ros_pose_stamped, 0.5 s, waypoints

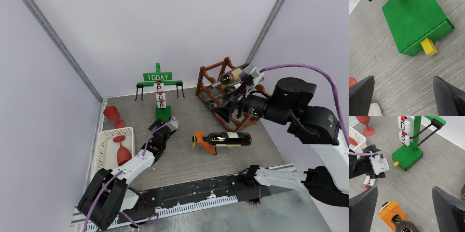R 244 -104 443, 73 62 -27, 65 -76 0, 69. L 357 135 123, 89 -17 -42, -42 -69 -59, 72. Camera -27 107 824, 53 -8 -84, -17 -99 -1
right_pose: {position: {x: 0.2444, y: -0.1042, z: 0.4427}, orientation: {x: -0.747, y: -0.274, z: -0.568, w: 0.209}}
right_gripper: {position: 0.0691}
left_pose: {position: {x: 0.3575, y: 0.1348, z: 0.1230}, orientation: {x: -0.758, y: 0.370, z: -0.519, w: 0.138}}
left_gripper: {position: 0.0724}

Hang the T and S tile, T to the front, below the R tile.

right_pose: {position: {x: 0.2444, y: -0.1042, z: 0.4430}, orientation: {x: -0.747, y: -0.274, z: -0.568, w: 0.209}}
right_gripper: {position: 0.0702}
left_pose: {position: {x: 0.3184, y: 0.1600, z: 0.1106}, orientation: {x: -0.686, y: 0.622, z: -0.310, w: 0.215}}
left_gripper: {position: 0.0717}
